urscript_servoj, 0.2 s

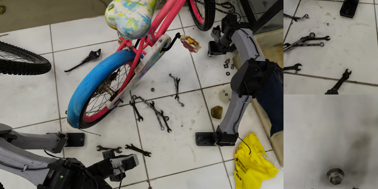R joints -3 138 119 -68 0 -7, 479 -418 33, 4 0 -100, 6 -100 0, 40. L joints -113 73 66 -40 -31 -30, -47 38 244, 27 -73 -63, -94 -33 -1, 0. Camera 51 1 874, 21 -1 -98, 0 -100 1
servoj([-0.0584, 2.4105, 2.0820, -1.1874, 0.0031, -0.1288]) # right
rq_move(144) # right
servoj([-1.9654, 1.2754, 1.1486, -0.7008, -0.5419, -0.5203]) # left
rq_move(255) # left

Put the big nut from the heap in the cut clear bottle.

servoj([-0.0606, 2.4081, 2.0172, -1.1146, 0.0146, -0.1295]) # right
rq_move(142) # right
